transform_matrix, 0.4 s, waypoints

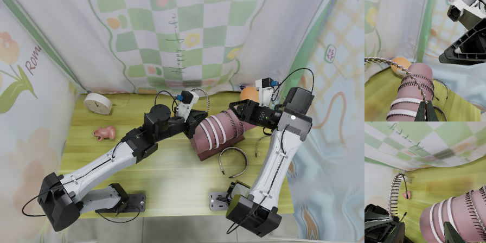R 257 -213 328, 62 62 -47, 17 -70 -70, 47. L 241 -106 313, 44 -87 -21, -82 -48 30, 4. Camera -111 -38 954, 46 1 -89, -2 -100 -2
right matrix: 0.763 0.172 0.623 0.257 -0.352 -0.698 0.624 -0.213 0.542 -0.695 -0.472 0.328; gripper: 0.047
left matrix: 0.364 -0.822 0.438 0.241 -0.037 -0.483 -0.875 -0.106 0.931 0.302 -0.206 0.313; gripper: 0.004

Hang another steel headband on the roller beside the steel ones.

right matrix: 0.742 0.138 0.656 0.260 -0.398 -0.697 0.597 -0.157 0.540 -0.704 -0.462 0.348; gripper: 0.048
left matrix: 0.365 -0.822 0.436 0.240 -0.039 -0.482 -0.876 -0.106 0.930 0.303 -0.208 0.312; gripper: 0.000
